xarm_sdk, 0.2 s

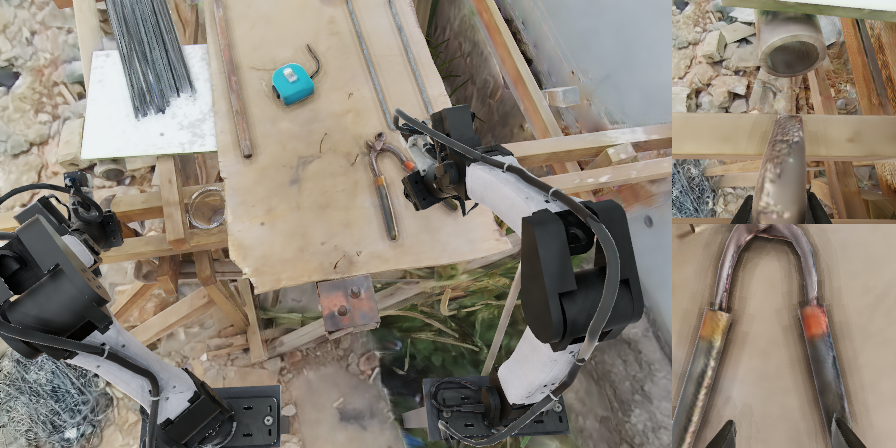R 393 -141 44, 35 19 -92, 45 -89 -1, 52. L 383 474 -10, 69 11 -72, 14 -99 -3, 27. Camera -22 23 872, 39 0 -92, -4 -100 -1
right.set_servo_cartesian([392.9, -141.0, 44.1, -179.3, -23.6, 26.2])
right.set_gripper_position(482)
left.set_servo_cartesian([383.5, 473.8, -10.4, -178.0, -44.3, 6.5])
left.set_gripper_position(249)

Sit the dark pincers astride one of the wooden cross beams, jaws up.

right.set_servo_cartesian([427.7, -141.4, 48.4, -179.9, -25.8, 36.3])
right.set_gripper_position(477)
left.set_servo_cartesian([384.9, 468.4, -29.5, -180.7, -45.3, 7.8])
left.set_gripper_position(0)
